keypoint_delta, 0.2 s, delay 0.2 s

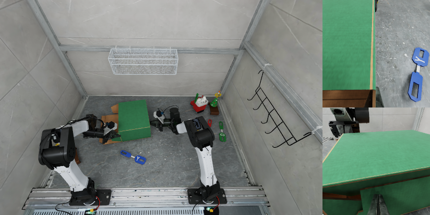R -60 798 537, -99 14 4, 5 2 100, 0. L -249 792 438, 86 49 13, 17 -2 -99, 2. Camera 876, 2 76 65, 100 -2 0

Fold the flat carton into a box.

R448497487500494496499493496 L502504507496506495499508486
